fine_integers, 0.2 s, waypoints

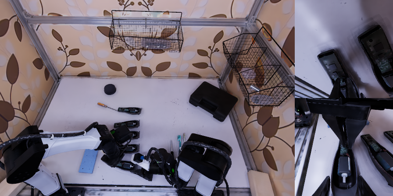R 125 -7 30, 17 89 -42, 98 -19 -1, 41. L 148 69 37, -3 -11 -99, 85 -52 3, 5. Camera -146 -72 862, 64 1 -77, 1 -100 0
12502,-729,3039,-16928,-13910,-10686,4082,14798,6937,3708,26715,14913,-1216,532

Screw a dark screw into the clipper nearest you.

12502,-730,3038,-16950,-13928,-10768,3572,14789,6927,3391,29451,7787,-798,11
